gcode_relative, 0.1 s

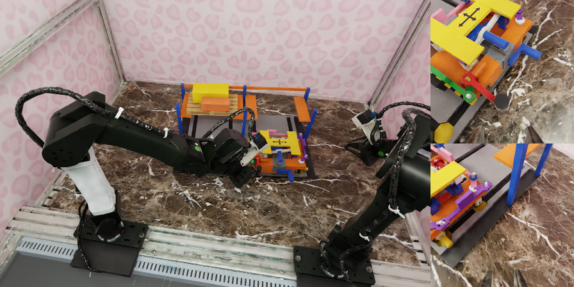R 331 -368 135, 58 55 -60, 72 -70 4, 19. L 204 -69 120, 48 -59 -65, -78 -63 0, 38. Camera -278 -32 746, 67 10 -74, 15 -99 0

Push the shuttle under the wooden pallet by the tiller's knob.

T1 G91 G1 X0.0 Y-0.3 Z0.3 A0.0 B0.0 C0.0 S19.5
T2 G91 G1 X0.4 Y-0.2 Z0.1 A0.0 B0.0 C0.0 S36.2
